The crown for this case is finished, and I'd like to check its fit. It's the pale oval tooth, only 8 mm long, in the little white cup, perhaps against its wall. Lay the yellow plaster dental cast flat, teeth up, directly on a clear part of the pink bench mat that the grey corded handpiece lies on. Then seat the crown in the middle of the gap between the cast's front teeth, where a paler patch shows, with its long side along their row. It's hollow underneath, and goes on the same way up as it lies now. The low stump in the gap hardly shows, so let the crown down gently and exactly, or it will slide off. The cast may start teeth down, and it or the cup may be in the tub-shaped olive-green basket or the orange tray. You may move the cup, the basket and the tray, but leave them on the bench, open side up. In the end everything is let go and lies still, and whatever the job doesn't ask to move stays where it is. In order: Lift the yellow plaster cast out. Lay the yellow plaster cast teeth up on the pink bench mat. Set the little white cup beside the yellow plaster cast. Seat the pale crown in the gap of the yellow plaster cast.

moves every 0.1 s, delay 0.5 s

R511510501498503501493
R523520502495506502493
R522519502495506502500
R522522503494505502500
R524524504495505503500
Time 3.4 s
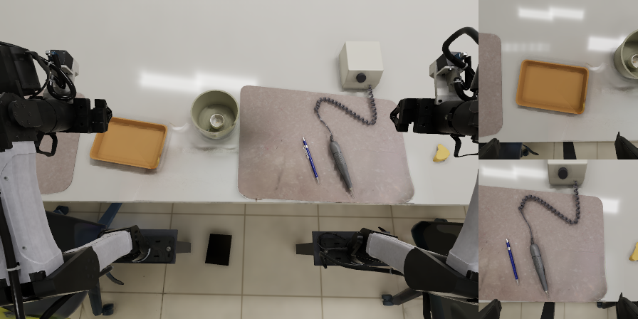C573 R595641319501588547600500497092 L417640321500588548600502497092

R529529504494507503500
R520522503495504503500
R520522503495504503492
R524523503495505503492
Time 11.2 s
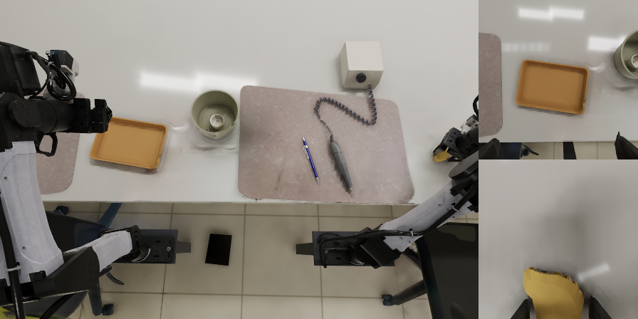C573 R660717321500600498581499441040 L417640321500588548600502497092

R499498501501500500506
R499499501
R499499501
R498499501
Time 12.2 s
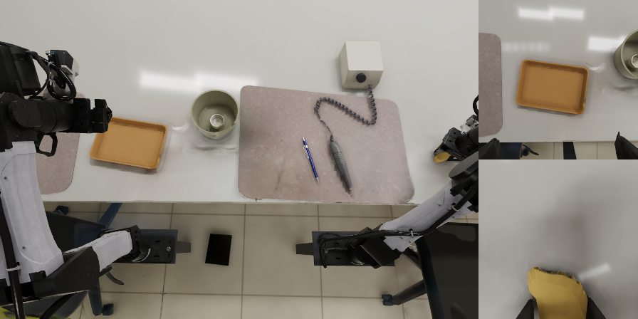C573 R660717321499600499581500441038 L417640321500588548600502497092

R502491502501501499500 L519504516509505495500
R504484503503501497500 L526502517512506493500
R504483503503501497500 L530500518513507491500
R503483501502500497500 L531501517513507490500
R503483500501500497500 L531502517512507490500
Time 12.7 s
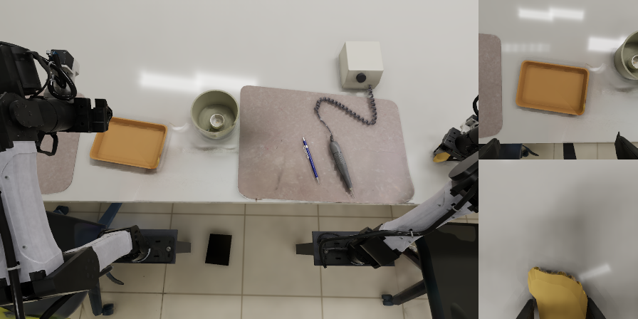C573 R660717321499600499581500441038 L417642323500587549600502497092

R503483499501500497500 L532503516511508490500
R504478499501501496500 L533501513511508489500
R504473500502501495500 L534501511511509489500
R502464502502501497500 L535500507511509489500
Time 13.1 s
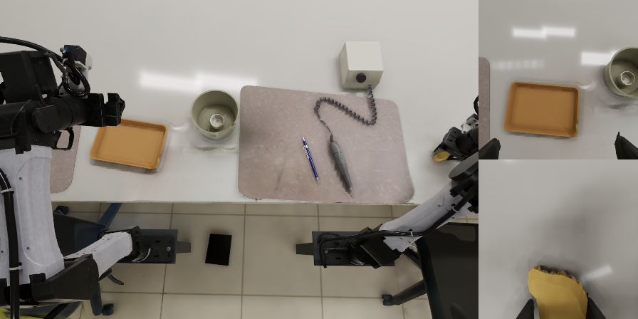C573 R660715322499600501581501441038 L424643331508579561599497490092

R500459503501501499500 L536500505510510489500
R492459512507503499500 L535499504509510489500
R485461520513505497500 L533499503508510490500
R481467519513505498500 L527499501506508491500
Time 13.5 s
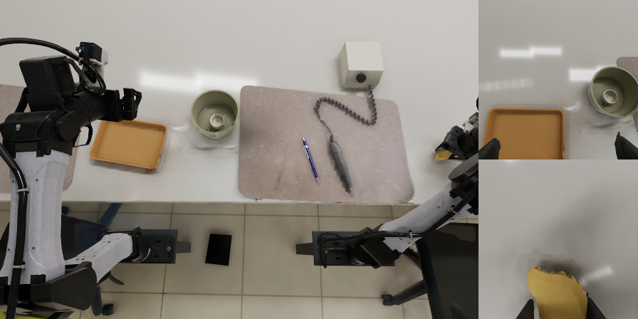C573 R658711320498600501581502441038 L434646338521568570598490481092

R471474519514505500500 L525498500506508492500
R466482519515506502500 L526497501507508492500
R464484517515506503500 L526497500507508492500
R463481518516506504500 L526497498506508492500
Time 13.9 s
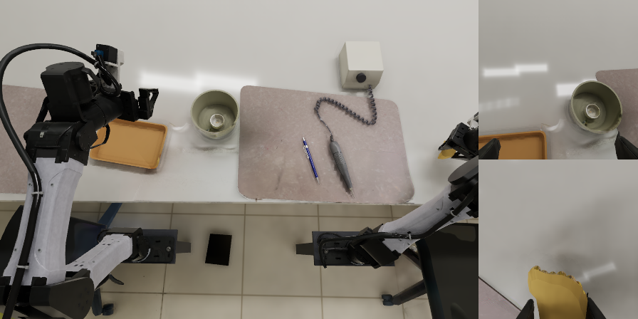C573 R655703321496600505579506439038 L443647341531559574595485472092

R461479518516506504500 L526497496506509492500
R462481517515506505500 L525496495506509493500
R460481515515505507500 L525497493506509493500
R459482513514504509500 L526497493506509493500
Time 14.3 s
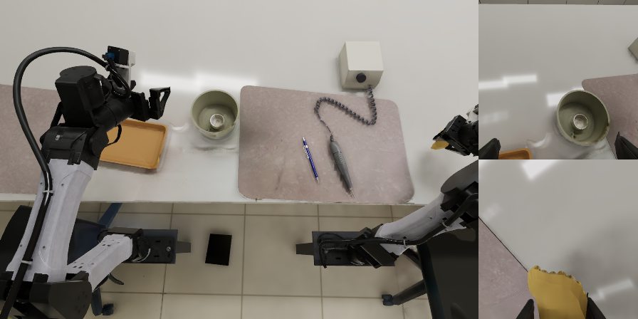C573 R645698326496598520577516438038 L449648343540551576592481465092

R459482512513503511500 L526496492506509492500
R458481513513502512500 L525497492505510492500
R457481512513502512500 L525497491505510492500
R456481511513502512500 L525497491505510493500
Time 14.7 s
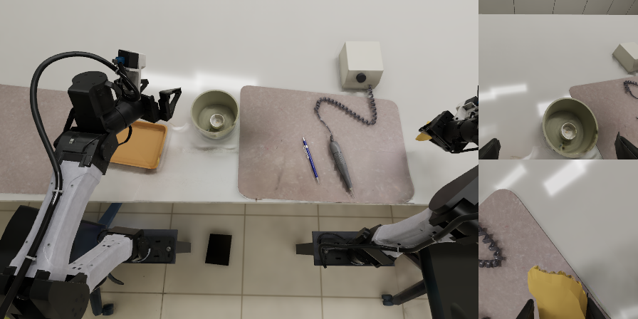C573 R633693331494593537573530439038 L456649343548544576588478458092

R455480510513501513500 L526497491505510493500
R455480509512501514500 L525497491505510493500
R456482507511500514500 L525499492505510493500
R456481505509499515500 L524501490504510493500
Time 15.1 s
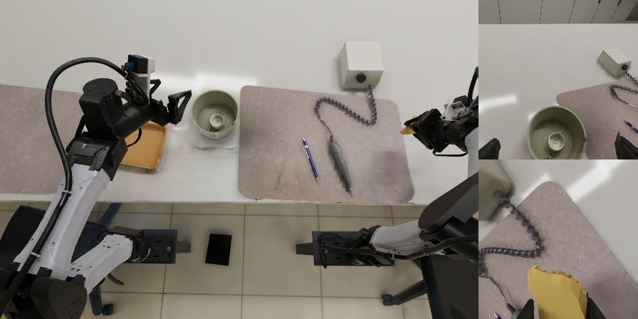C573 R619689334485585550568545443038 L462649343556535575583476450092

R455481502507497516500 L524504489503510494500
R456481501506496516500 L523505489502511494500
R456480500506495516500 L523505488502511494500
R456480500506495517500 L523505487502511495500
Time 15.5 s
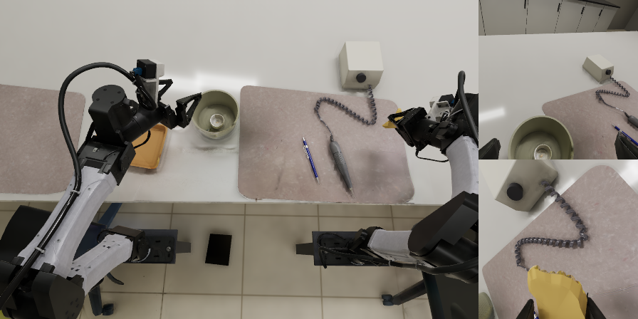C573 R604684337474573563562563452038 L470648341565524572576475440092

R456480499506495517500 L523506486501511495500
R456480497505494517500 L522505486502511495500
R455481495503494517500 L522505485502511495500
R457481496503494516500 L522506485502511495500
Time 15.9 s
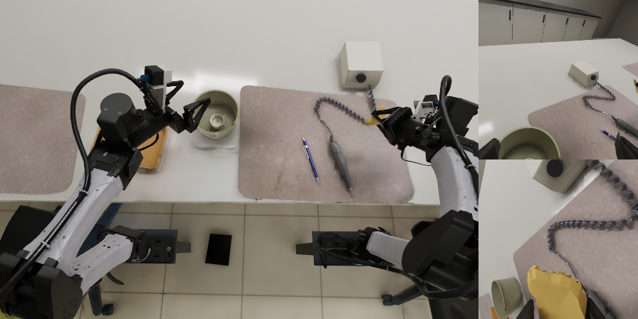C573 R589680337460563567553575461038 L476648339572516567569474432092

R458482493501492516500 L522506485502512495500
R459483490499491517500 L522506485502512495500
R462484490498491515500 L521506485501511495500
R461483488498490515500 L520507483501512495500
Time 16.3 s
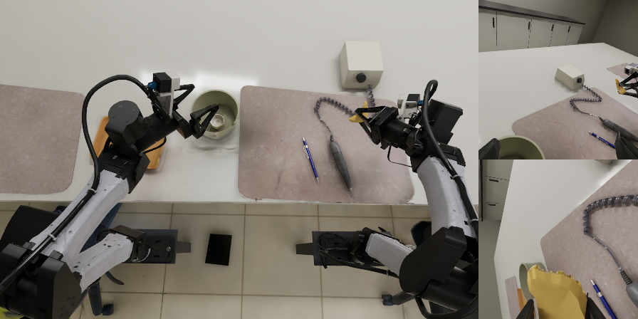C573 R575674337446550568543586472038 L481649335579509561561474425092

R460482487498489515500 L520506482501512496500
R463483487498489514500 L518507483501511496500
R463484487497489514500 L518506480501512496500
R461484486497488514500 L517507479501512496500
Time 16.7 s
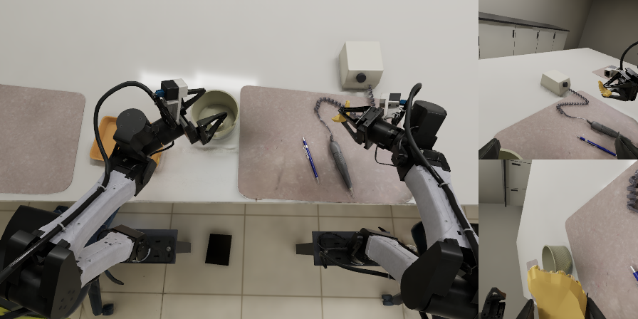C573 R564671334434540563533591477038 L487649332584502555553475419092

R464485486496489513500 L516507479501512497500
R465486484494488512500 L516507479501512497500
R464486482493486511500 L516506477502513497500
R470489485493488509500 L515506479501512497500
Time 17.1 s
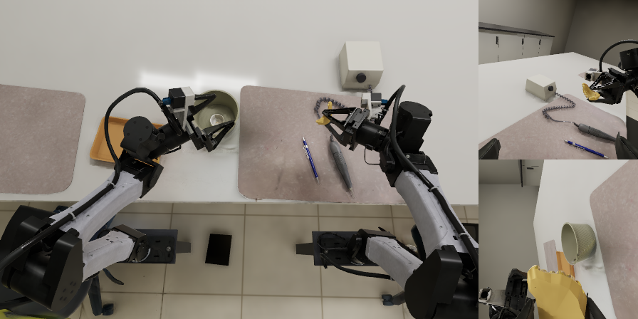C573 R549665331420527553521596484038 L492650327589494545543477413092

R470490483492486508500 L515507478501512497500
R468492482491485508500 L516507477502513497500
R472493485492487507500 L514507480501511498500
R474494485492487506500 L512508483500510499500
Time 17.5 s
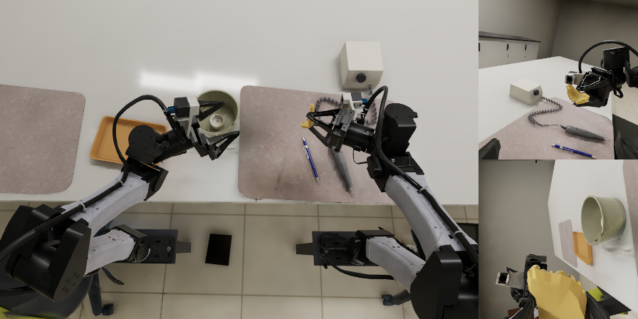C573 R537660325410516540512598486038 L496650321593488535532479408092

R476495487492488505500 L510505485500508499500
R476495488493489505500 L509505486500508499500
R479495490494491504500 L508505487500507499500
R483497493493493503500 L506505491499505500500
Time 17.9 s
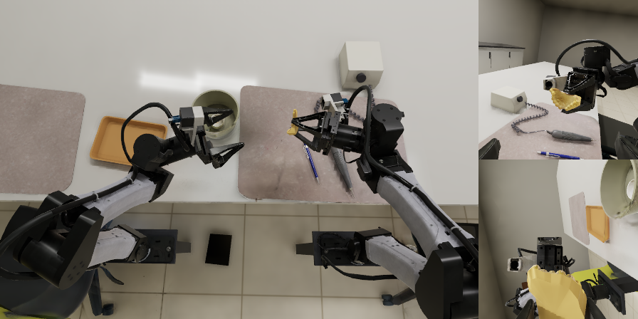C573 R528657320404510526506599484038 L499651316595483526523482404092

R486499496494494502500 L505505493499504500500
R488499498495496502500 L503503494499503500500
R488498499496497502500 L503503495
R489498499496497502500 L503502495
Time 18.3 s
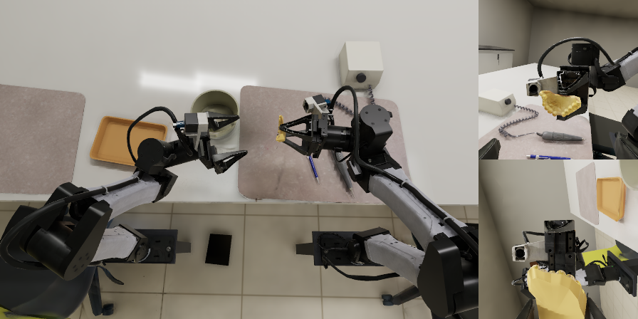C573 R521654315401505512502598482038 L501651313596480520517484403092

R489500499496497501500 L503502495
R489501499496497501500 L502502496
R491500501497498501500 L501502498
R494501503497500500500
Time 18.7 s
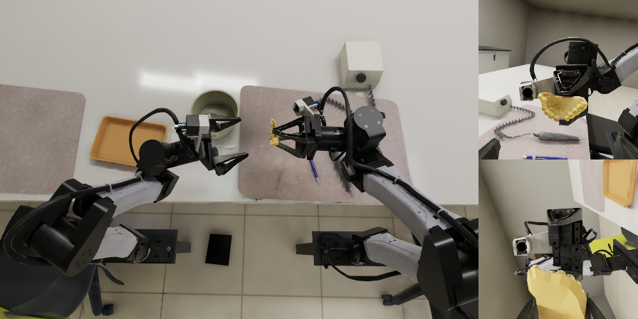C573 R518653312400502506501598480038 L502652312596480519516483403092

R496501505497501499500
R496501505
R496499505
R496498505
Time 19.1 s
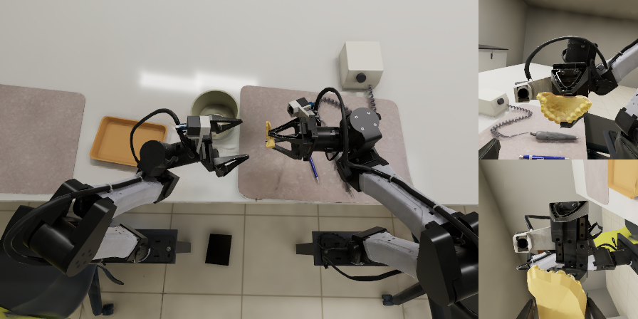C573 R515652310400500501500598478038 L502652311597481517514482403092

R496498505
R497498505
R498496505
R499495505
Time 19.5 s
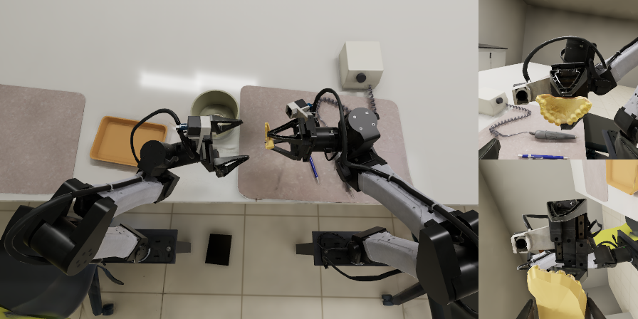C573 R515653310400501500500597475038 L502653311597481517514482403092

R499496504
R499498502
hold
hold
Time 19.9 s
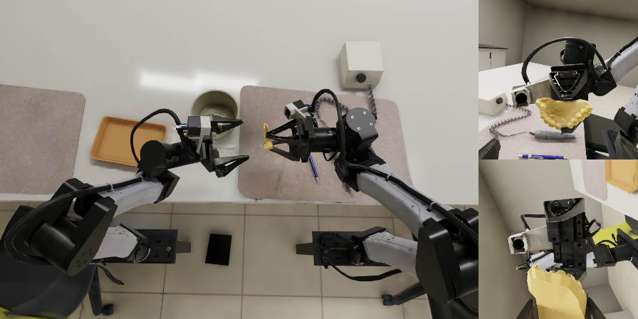C573 R515654310400501500501597474038 L503653311597481517514482403092

hold
L507498501
L514496502501498499500
L520493505501497499500
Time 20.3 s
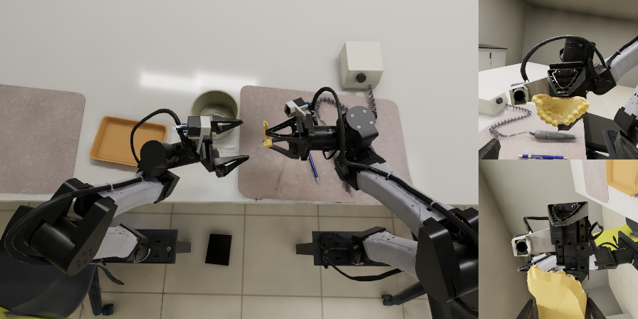C573 R514653311400501501500597475038 L503653311597481517514482403092

L521489511502495498500
L517485514504494497500
L514486514504494497500
L512487514503494498500
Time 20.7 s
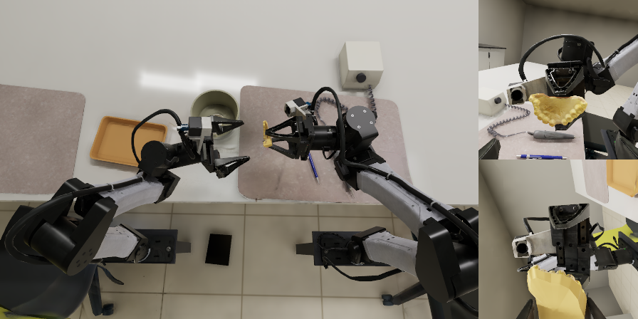C573 R514653311400501501500597475038 L504653309597481515511481402092

L511487513503495498500
L510487512503495498500
L507489511503496498500
L507489511503496499500
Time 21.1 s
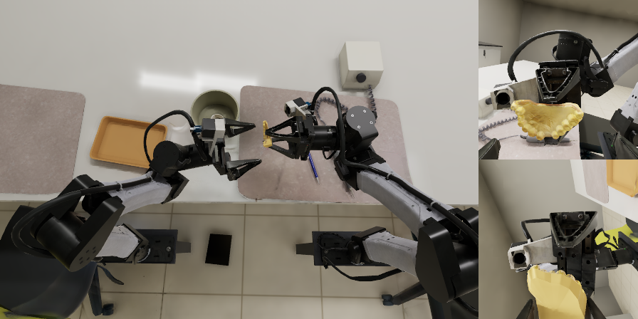C573 R514653311400501501500597475038 L511653309597481515511481403092

L508488511503496499500
L509487510504496498500
L506488509504496498500
L503490509503496499500
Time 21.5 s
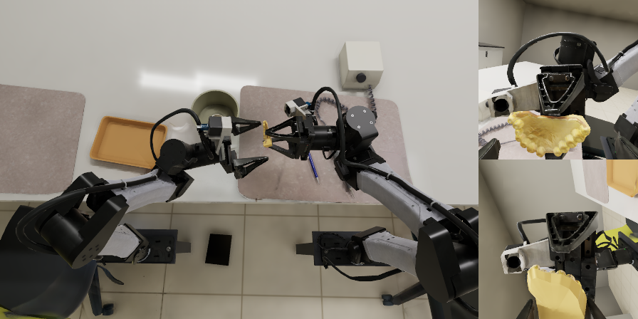C573 R514653311400501501500597476038 L514652310597481516512480403092

L502489509503497498500
L502488508504497498500
L501488508504497498500
L501487507504497498500
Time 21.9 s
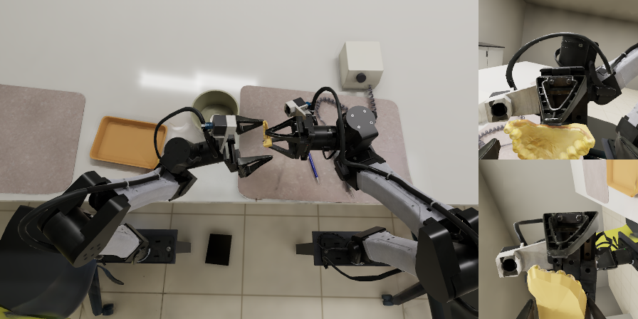C573 R514653311400501501500597476038 L516652311597481517513480403092

L501491506503497499500
L500494504
L500497502
L499497500
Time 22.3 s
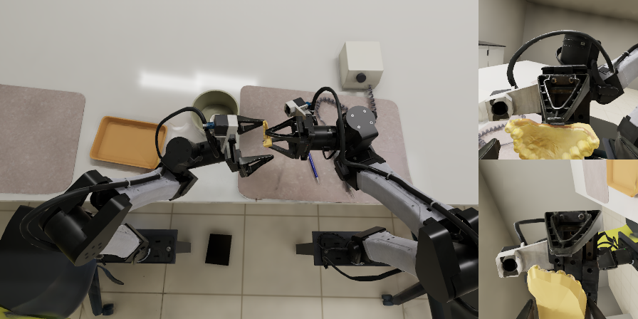C573 R514653311400501501500597476038 L516652311597481517513481403092

L499497500
L500497499
L500497499
L499497499
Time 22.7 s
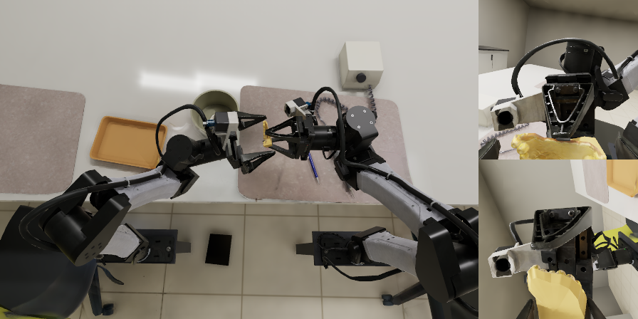C573 R514653311400501501500597476038 L517650313596480519516483403092

L499497499
L499497499
L499498499
hold
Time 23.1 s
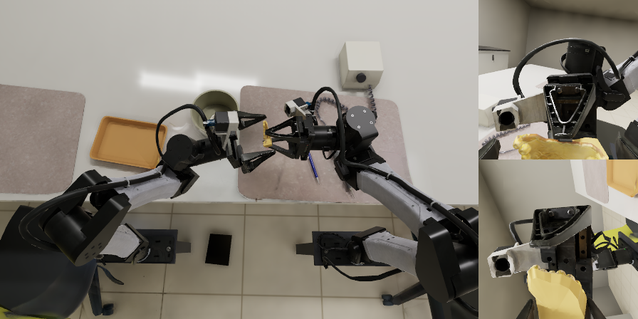C573 R514653311400501501500597476038 L517650313596480519516483403092

hold
hold
L500500500500501500495
L500500500500501500495
L500500500500501500492
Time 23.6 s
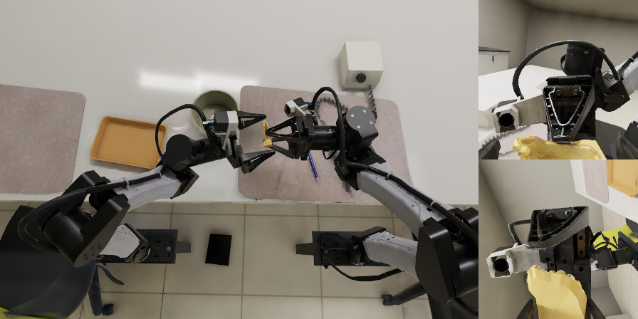C573 R514653311400501501500597476038 L516649313596479519516483403092

L500500500500500500492
L500500499500500500492
L500500500499500500492
L500500500500500500492
L500500500500500500492
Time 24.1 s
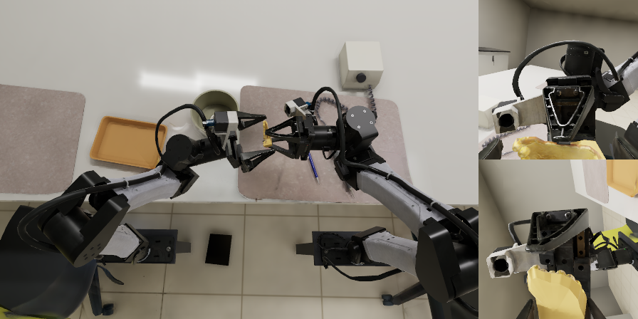C573 R514653311400501501500597476038 L517649313596479519516483403085

L500500500500500500492
L500500500500500500492
L500500500500500500492
L500500500500500500492
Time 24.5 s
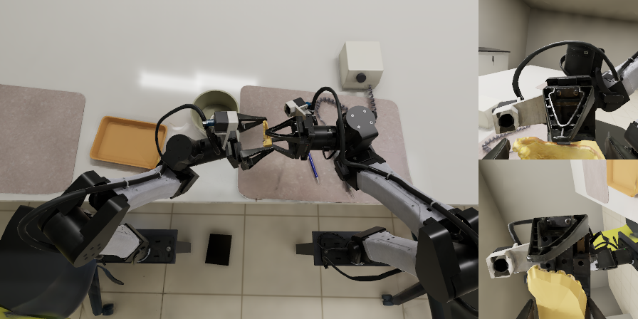C573 R514653311400501501500597476038 L517649313596479519516483403072

L500500500500500500495
L500500500500500500495
L500500500500500500506
hold
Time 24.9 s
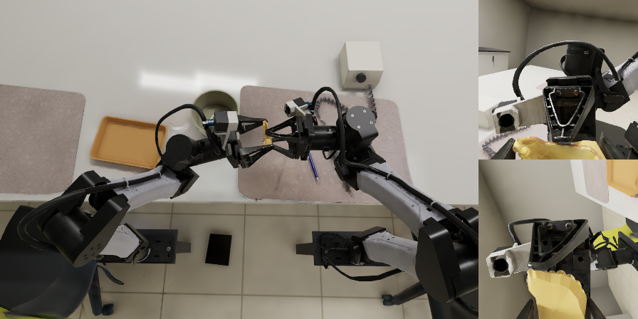C573 R514653311400501501500597476038 L516649313596479519516483403065

hold
hold
R500500500500500500524
R500500500500500500524
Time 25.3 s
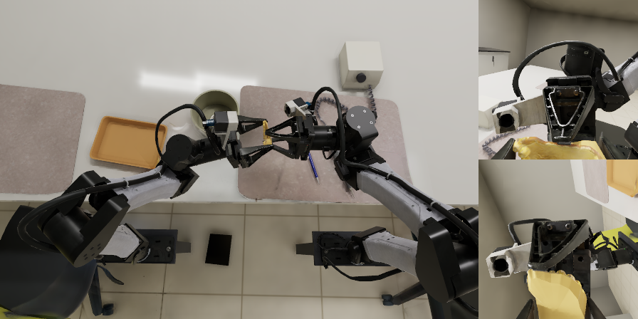C573 R514653311400501501500597476038 L516649313596479519516483403065

R500500500500500500513
hold
hold
hold
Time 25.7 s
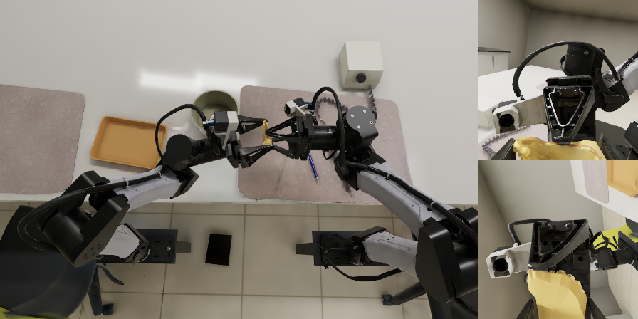C573 R514653311400501501500597476055 L516649313596479519516483403065

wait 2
R510500500
R520500501
R532500500 L493503498
R541500498 L486505497
R540500498502502499500 L487512498496499503500
R536502499503504497500 L489522502491498507500
R529500505508509496500 L500531508486497512500
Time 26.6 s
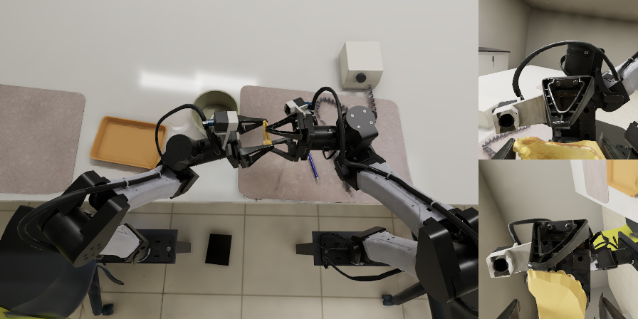C573 R516653312400501502500597476061 L517649313596479519516483403065

R525492513516513495500 L507536512485495515500
R523486519521516493500 L511532515486494515500
R524486524521519492500 L514522518490493514500
R525488525520520489500 L515520515492493515500
